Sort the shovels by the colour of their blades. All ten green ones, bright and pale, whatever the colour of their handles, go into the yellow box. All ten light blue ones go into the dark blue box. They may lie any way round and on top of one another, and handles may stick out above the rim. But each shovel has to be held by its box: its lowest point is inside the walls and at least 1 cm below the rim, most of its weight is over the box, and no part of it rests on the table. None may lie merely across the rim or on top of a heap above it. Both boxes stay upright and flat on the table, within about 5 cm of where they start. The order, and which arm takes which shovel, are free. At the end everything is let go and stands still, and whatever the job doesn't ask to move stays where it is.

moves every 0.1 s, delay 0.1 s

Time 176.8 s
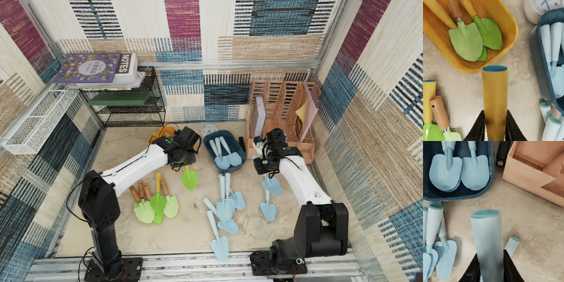C551 R543687373482590541594503535023 L465685381496588547595488529022

R462483563508495500490 L449498552501446498490
R472485548507498500490 L458499545502458498490
R480487537506499500490 L468501536502469498490
R490490522505501499490 L479505515500481501490
R496491516504502499490 L487506503499489503490
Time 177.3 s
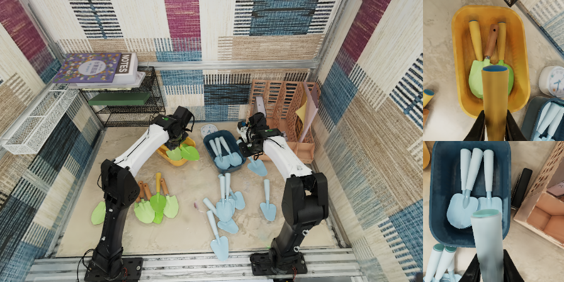C551 R532685388478588543591502541023 L453682400483587546570478568022

R499493511503502499490 L491508496497494505490
R499493511503502499490 L491508497497495506490
R499493510503502499490 L492508498498496506490
R499494510503502499490 L493508500499497505490
R499495508 L494508500499498505490
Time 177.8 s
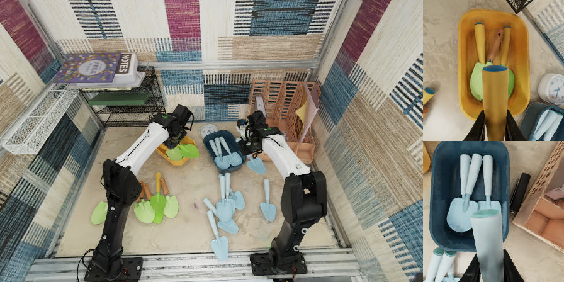C551 R532684390479587545591501540023 L452682401481587545566478572022

R499497505 L496506499499499504490
R499498503 L498505499498499503490
R499498503 L500503499
R500498503
R500498502 L501496500
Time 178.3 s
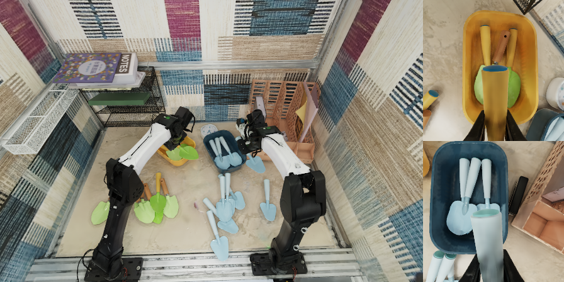C551 R531683391480587546592500540023 L450685400476587542566483573022

L501496500
L501495501
L501497501
L501497501
hold
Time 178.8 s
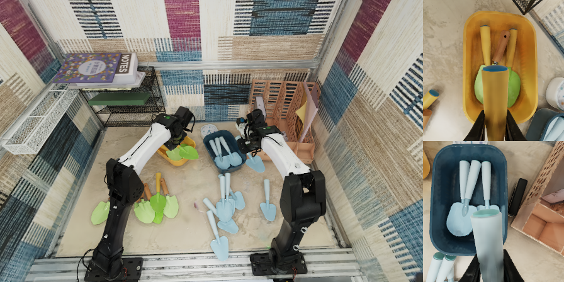C551 R531683392480586546592500540023 L451684400476587542566482573022

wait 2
R493505503498497500490 L494502509503498498490
R486509507496494500490 L487504519505495496490
R470519520492484499490 L468514538510484492490
R456528527488475497490 L449523553513474489490
R444533540489471496490 L447543559510475490490
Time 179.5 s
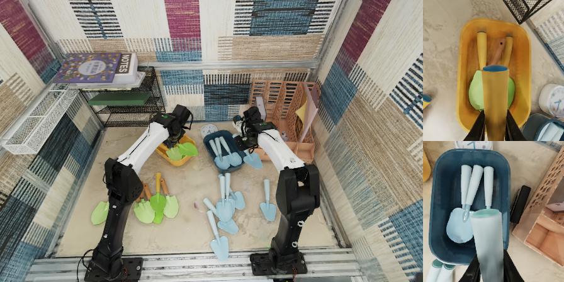C551 R527685398478587544589500545023 L447684406476585546560475576022

R440535545491470496490 L455561557506481493490
R447541541497478498490 L480563543504490496490
R457547534500486500490 L500557530503496497490
R476552512498493500490 L512538518503500497490
R486547506499496501490 L512526513503500497490
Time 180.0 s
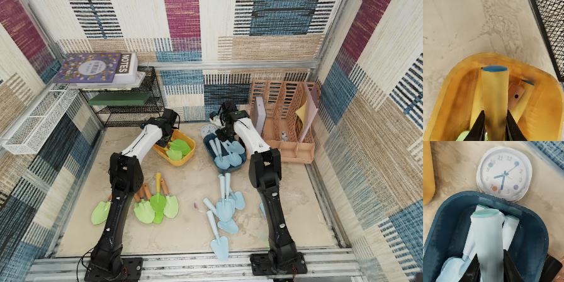C551 R506700419471589535574498567023 L431706421470585543541471587022

R494537498498497501490 L508515509502500498515
R497530495497498500490 L504510506502500498515
R497519494498498500514 L502507504501500498513
R498515493497498500513 L501507502
R499514491496498500512 L501503496498500500500
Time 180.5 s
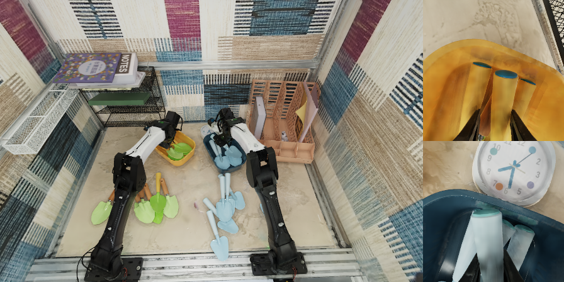C551 R505711420471589534574498567029 L433710424471584545540468586035

R499510490496498500500 L501498492
R501504487495498500500 L504484488
R503497483494498499500 L506469484499501499500
R507476481496499500500 L508457474501503499500
R512455480498500500500 L509445467503505497500
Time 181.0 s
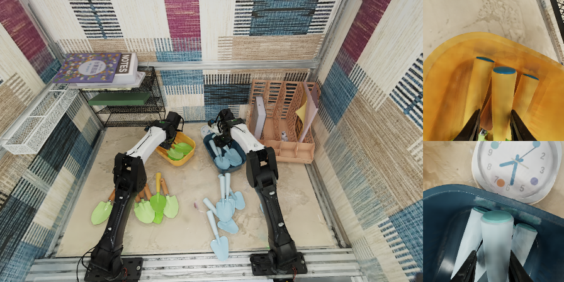C551 R505712419471590533574499567035 L434709421471585543541471586035

R525443470502506501500 L506451450501513498500
R536438460505511501500 L505463443499521499500
R550454444504518501500 L501484433493531502505
R557470441505524501500 L501496433490537504505
R560490436502529501505 L501503433488542505506
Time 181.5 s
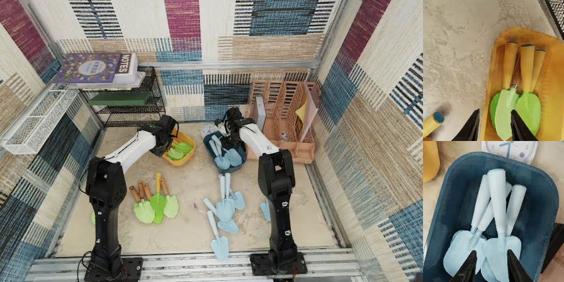C551 R517695400476590537581498558035 L434695394478588542561479577039

R560500434500531500505 L502504433487544506500
R558502434500532500506 L502503432487545506505
R558501432500533501500 L501502430488545506500
R558500430500532501500 L500503433489539505500
R557501428499531501500 L499504436491534504500
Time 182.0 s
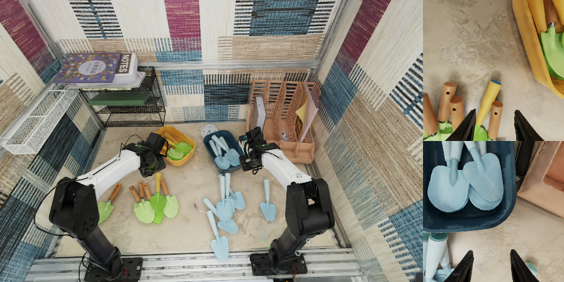C551 R537696374489591540596499528042 L432696368487593535589496545045

R554504430499527501500 L500504451493525503500
R551507430498524501500 L500505463495518502500
R539508444497517501500 L501505479496511500500
R529508458497512500500 L501506487497507499500
R515509475496506500500 L502505491497504499500
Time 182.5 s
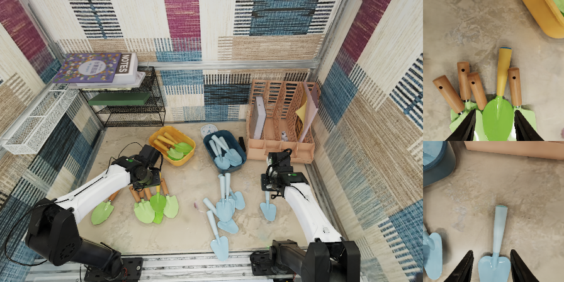C551 R557694352501589546600500498042 L431696354491594532598502522045

R507511482495503500500 L502504492498503499500
R502511486495501500500 L502504492498503498500
R501510488496501500500 L501504493498503498500
R501510488496500500500 L501503494498502498500
R501510488496500500500 L501501497
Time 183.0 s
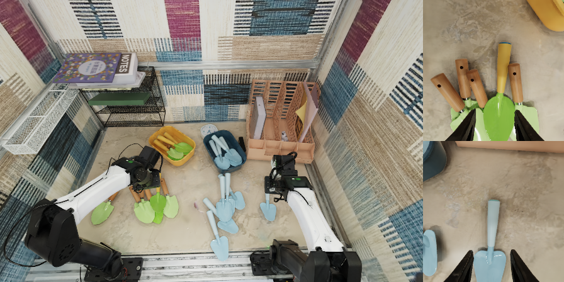C551 R559695349503589546600500494042 L431697353492595531598502519045

R501507490496500500500
R501503494
R501501497
hold
hold
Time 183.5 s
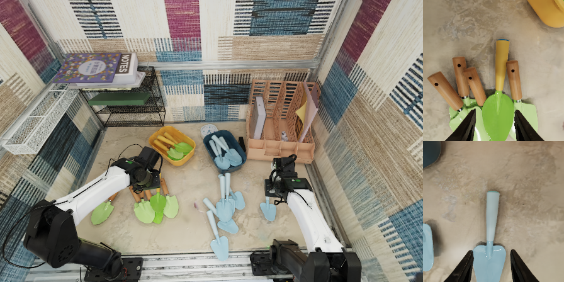C551 R559697346503590543600500494042 L432697352494595530598500518045

hold
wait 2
R500506507500501500500 L503506506503500500494
R500511513 L506511512505501498494
R500526522495504501500 L508526515506502498489
R500538528492506501500 L508538518506503498493
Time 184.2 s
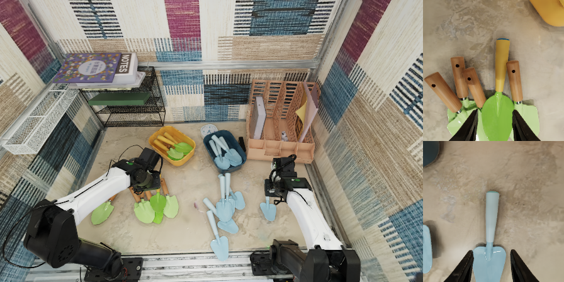C551 R560699348503591541600500493042 L432699352495595531598500518038

R500541526494506501500 L507544516504503499492
R500535525500505501500 L506544514502503500500
R500526520504503500500 L505534513503502500500
R500525513503502500500 L504528513503501499500
R500521509 L503523511
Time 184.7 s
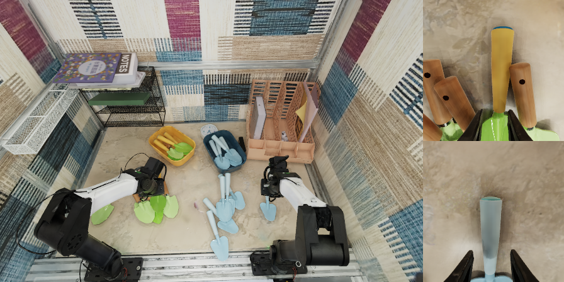C551 R560714353503595531599500489042 L433715353495595531599501514029

R500518507501501500500 L502520509501500500500
R500513507501501500489 L500516507
R500511506500501500489 L499514506
R499508502499501500462 L500511503499500501471
R499507498498501500468 L500510501498500501471
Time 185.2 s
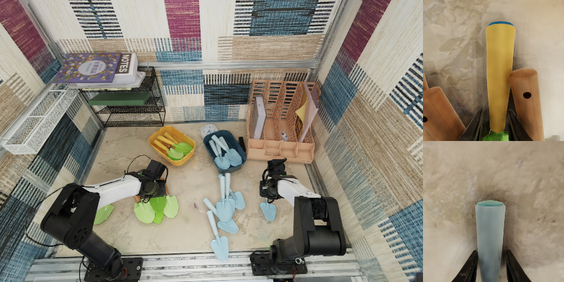C551 R560720354503595531599500489027 L433719355495594533599500514023

R499500492495501499479 L499505497496500502484
R499493487493501500479 L498500494495500502484
R499470486493500500479 L496485491493500503484
R499447488494500500490 L494471490493499504490
R495425505502495500490 L494449493497494505490
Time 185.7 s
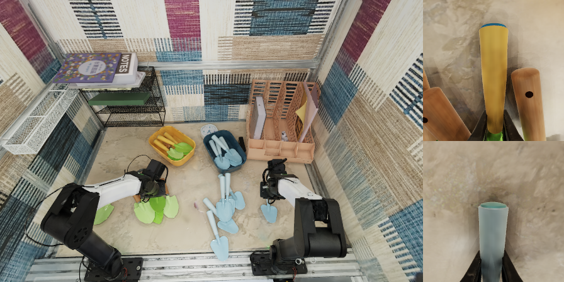C551 R560717350503596526599500489021 L432718354494595530599502514017

R491415517508492500490 L494432498502488505490
R475429533510487500490 L495428513506480505490
R460444547511484500490 L495433523508474505490
R444465558511481500490 L495450540508469505490
R439480565510481501490 L495465552507466506490
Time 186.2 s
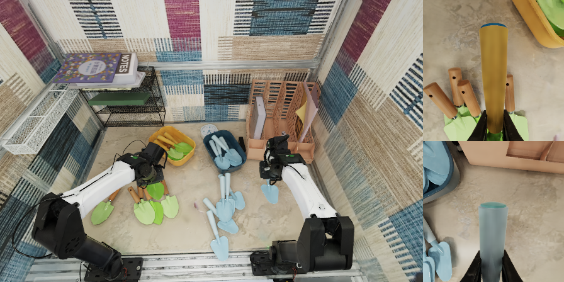C551 R553688363499591541600500501021 L433692360488593535595501530017

R440487566509484501490 L497481557505469505490
R441485567510486501490 L497488556505472504490
R453484556510490501490 L495491543505479502490
R463485543508493501490 L494493533505484502490
R479489525506496501490 L493497517502490502490
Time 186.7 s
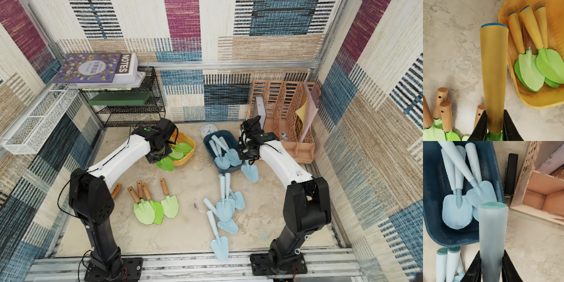C551 R532685385490588546598500520021 L437684382477590537582498557017

R487491516504497501490 L494499510501493503490
R492494509503498500490 L494501505500495503490
R492494509503498500490 L493502505500496503490
R492494509503498500490 L494502506501497503490
R492494509503499501490 L495501507501497503490
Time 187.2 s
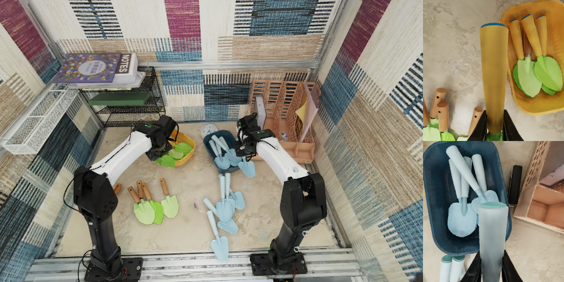C551 R529684388489588547598500522021 L436683383475590536579497561017

R493496508 L495501506501497503490
R495498505 L497500504
R497499504 L498500501
R499499503
R500498502
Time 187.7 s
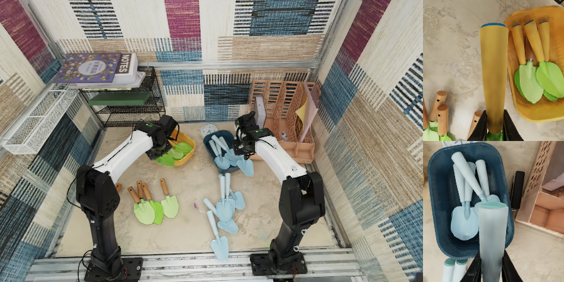C551 R527683389488587548597500523021 L435684385472589536578499563017

hold
hold
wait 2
R495503503498499499490 L503502509501502498490
R489507506497498499490 L506505518501503497490
R473515516493493498490 L510512539502509495490
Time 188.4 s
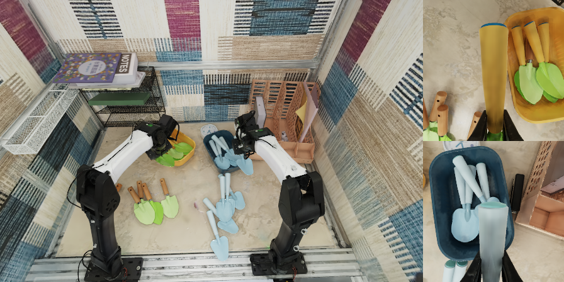C551 R527682391488586549597500524021 L435684386471589536578499563017

R462525522488488496490 L513519555502514494490
R451529534488486496490 L514525568502517494490
R447531539489486496490 L515527573501518495490
R452535535493490498490 L515534565502515497490
R458539531497494499490 L515540552502511499490
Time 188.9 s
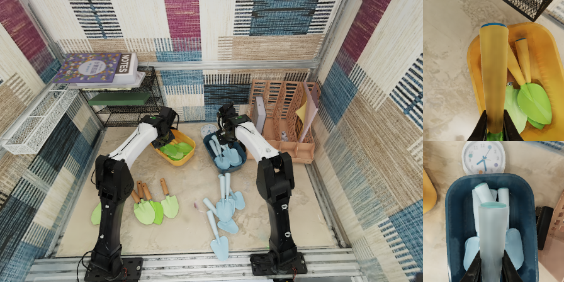C551 R508690409484589543594499535021 L436693409478589541583495555017

R474543514497497499490 L513543529500508500490
R485542507497498499490 L513539518501506500490
R495534499497499499490 L510528509501505499490
R500529497 L509520505501504498490
R502524494496500499515 L507515503500503498520
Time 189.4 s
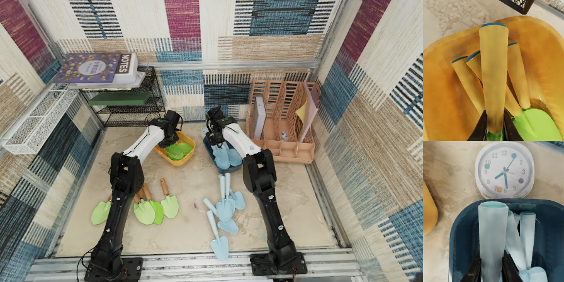C551 R499702416483589542592499540021 L437707418479589541586498550017

R503518492496500499515 L506513500499503498520
R502511494496500499513 L506512497498503499517
R503511492496500499500 L506512496497503499500
R504505490495500499500 L506503493497503499500
R505498488495500498500 L506496489497503499500
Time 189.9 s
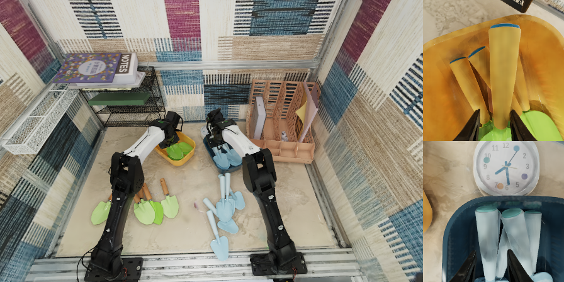C551 R499705416483589541592499540035 L438708419479588542587497550035

R508484478497501498500 L506478483499503499500
R509469470499502499500 L505459477501503498500
R511464449501505500500 L498450458504501498500
R512460434504509501500 L491445444507500498500
R513471421504513500500 L482459429508498499500
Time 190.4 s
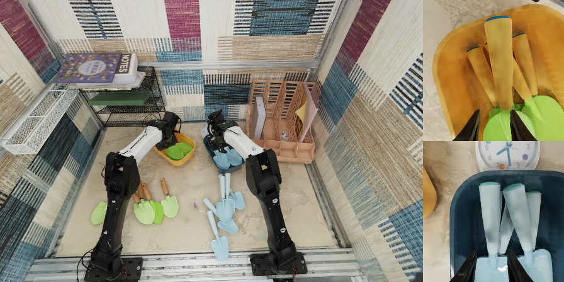C551 R501701405485591538592499538035 L435703409478590538587501550035

R513483420504517500500 L477474429509496500500
R515496420502520500507 L473490427507495501507
R519504418500522499507 L472497426506494501507
R521505418500523499507 L472498424505494502507
R522503418501523498500 L472497423506494502500
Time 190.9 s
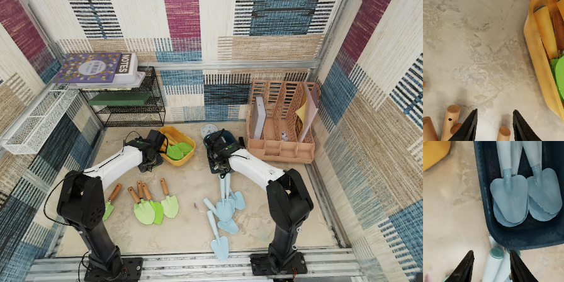C551 R504696371492591541597497523042 L423697375472589537584504554042

R521502422501521499500 L473497426506495501500
R522503424500520499500 L472500427505495501500
R521505442499516499500 L480500446504496500500
R519506457499514499500 L486502460503498499500
R518507477499511498500 L494503479
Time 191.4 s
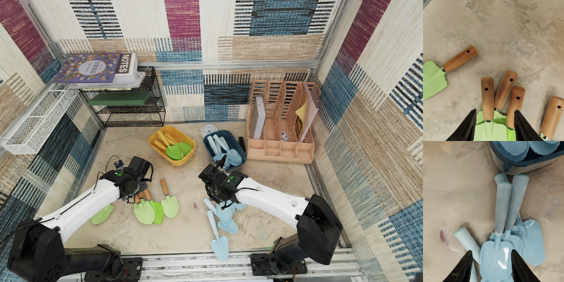C551 R505695343496590544600501508044 L413696347468586540580502560044

R518507486499508497500 L497506487
R518506492499505496500 L500505493
R517505493499504495500 L500505493
R517505493499503495500 L500505493
R517505493499502495500 L500505494
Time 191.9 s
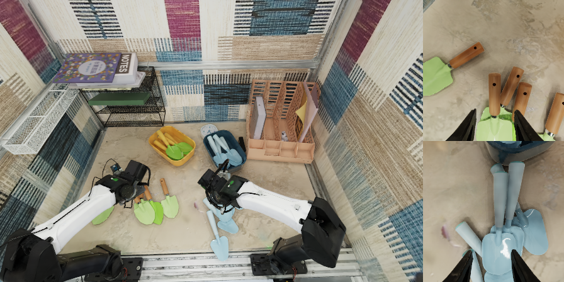C551 R506696340497590544600503501044 L411696344468586540580501561044

R514504494499501495500 L500503495
R509502497500501497500 L501501498
R505501499
R502501500
hold
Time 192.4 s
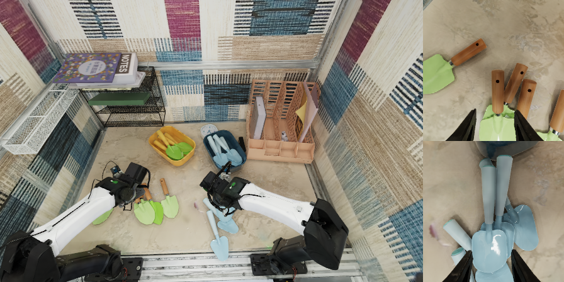C551 R510697338501590543600499500044 L411697343468586540580502560044

hold
hold
R493505507501500502495 L500507511503499498496
R488509515503499504495 L498515521505499496500
R484523524503499504491 L493531525504498496491
R483537530502499503493 L489544527502498497494
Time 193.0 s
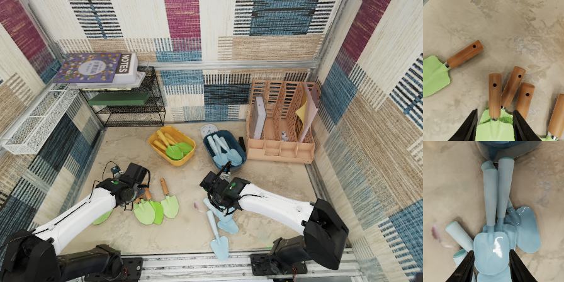C551 R508697340500589545600501499038 L411699345468585542579499562040

R487544527500499501493 L492545520500500498500
R489543520 L495539516500502498500
R491534513500497502500 L499528512501503498500
R492529510500497502500 L500522510501503498500
R493524507499497502500 L500517507499503499500
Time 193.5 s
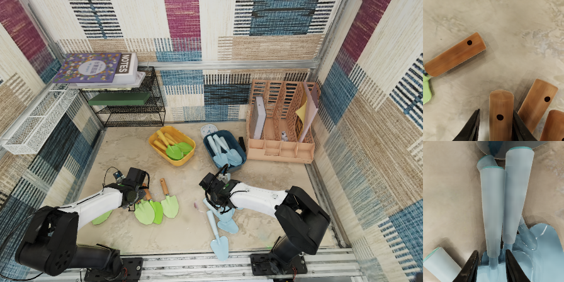C551 R508712346502589545600499498031 L406715348467586539577501564036

R495522505499498502500 L499514505498502499500
R496519504498498501500 L502510503497502499465
R498518503497498500500 L504508500496502499464
R502514501496498499469 L503501495494502500479
R506511498496498499469 L501496492493501500480
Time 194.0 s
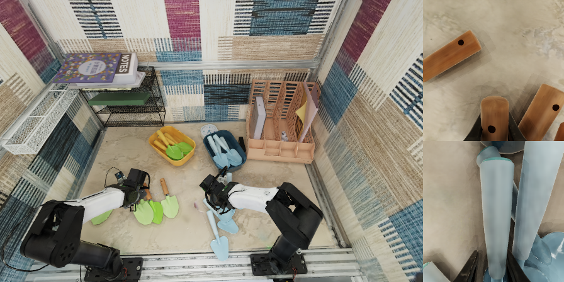C551 R507718348502589546600499498017 L406718350467586539578501563021

R509503493495498498483 L500479490492501501480
R511497488493498496483 L499463490492501501490
R511477484492497496483 L502441500498499500490
R508457484493496497490 L503429508503497499490
R498435490497491501490 L507435525507494499490
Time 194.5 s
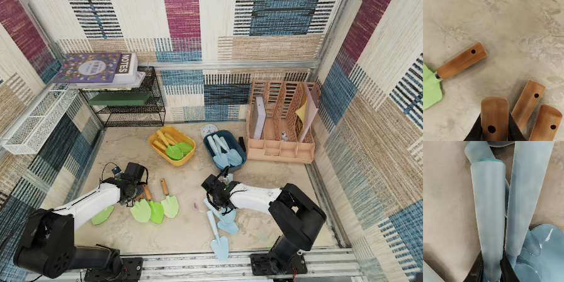C551 R512714345506591541600494499017 L406703351467586538577501563021

R489424496500485506490 L509445539508492499490
R489433511501479507490 L512463555509490499490
R491447525501475507490 L514478565509488499490
R499466549502471505490 L515487569509488499490
R502475566503466504490 L516489571509488499490
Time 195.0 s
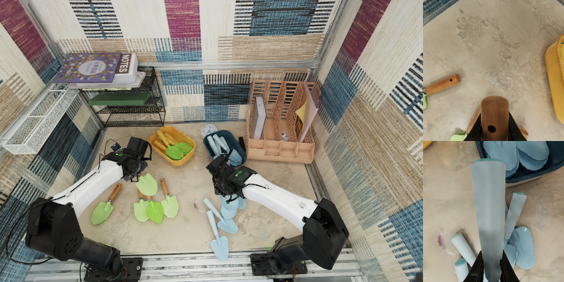C551 R511688352490589545599503516017 L412688373464582545570491571021

R503482574504464502490 L516487569510489499490
R501485576505464501490 L515487565509490499490
R497487560506471501490 L511491548506493499490
R495487546507477501490 L507494535504495499490
R492490526505484501490 L502498516501497500490
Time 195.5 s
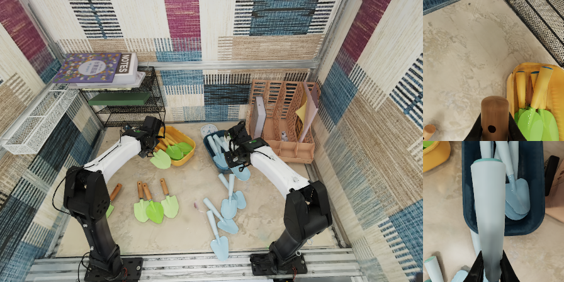C551 R518685377482588543592500539017 L418685396462577551563481576021

R489492515504488503490 L500499508
R489494510503492503490 L499500503
R490496508502494504490 L499500503
R491496508502495504490 L499500504
R491496508502496504490 L499500505
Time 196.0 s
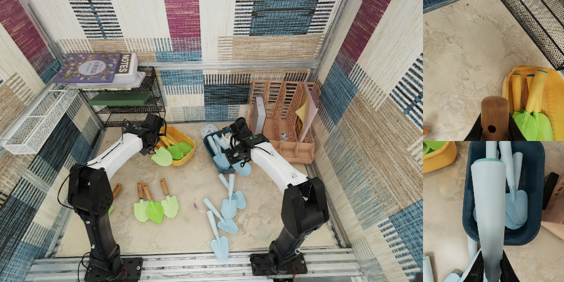C551 R517684379479588543588498548017 L419684398462577550561480577021

R493495509502497503490 L499500504
R495495508502498503490 L499501502
R497496506
R499498502
hold
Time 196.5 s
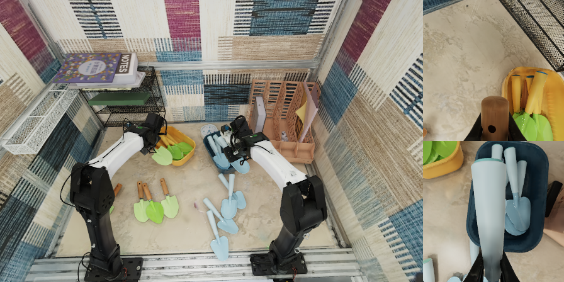C551 R515683381475586544586500550017 L419684399461577550561481577021

hold
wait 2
R500506508498501499490 L506502510501502497490
R500511516497501498490 L513504519503504494490
R500524539494501497490 L523510538505510488490
R501535555491501495490 L532516552506516482490
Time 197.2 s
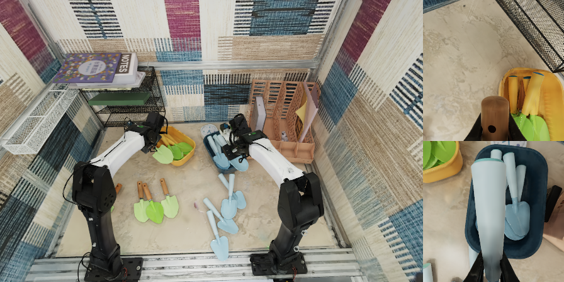C551 R514685388475587543587500550017 L421685403464577552562479576021

R500544568493500496490 L533522564506518481490
R500549569496499497490 L531524569505517483490
R500549546498499498490 L530528565503513489490
R499545528 L530531559502509494490
R499535508 L528530542502506496490
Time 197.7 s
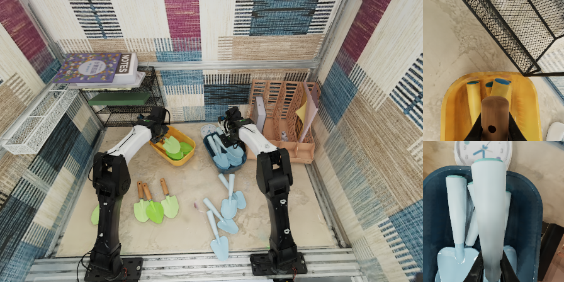C551 R515704413479590539587500548017 L430697429482578559567465566021

R498526503499499500490 L523529527500504497490
R499518498499499500519 L519526512498504498490
R501517494497499499519 L516524507498504498490
R502517491495499499517 L511520501497503498515
R502516490494499499500 L509511500498503498515
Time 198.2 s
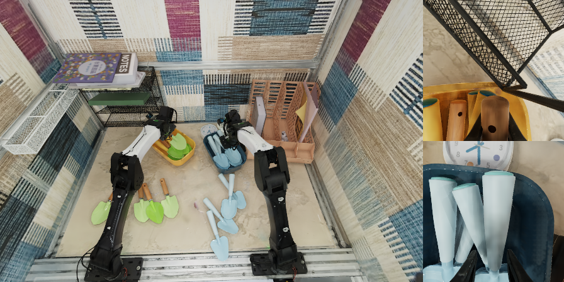C551 R514707416478588541587499549035 L434704437483577561567463564021

R504512487494500498500 L509508499498503498514
R505508484493500498500 L508512497497503498500
R507496481493500498500 L508504494498503498500
R509483479494500498500 L508494490499503498500
R510471472497503498500 L506480470500503498500
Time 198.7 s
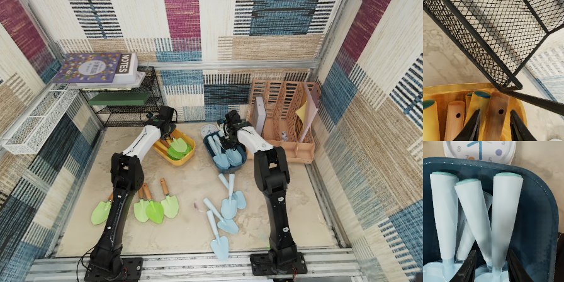C551 R514708413478590537587500550035 L434704438484577562567463564035

R509457466501506498500 L505466450500503498500
R507457451503512498500 L503465426497505499500
R506466440503518498500 L503457421500506500500
R500484429501522498505 L499465414499508502500
R498497428500525498505 L496479410495509505500
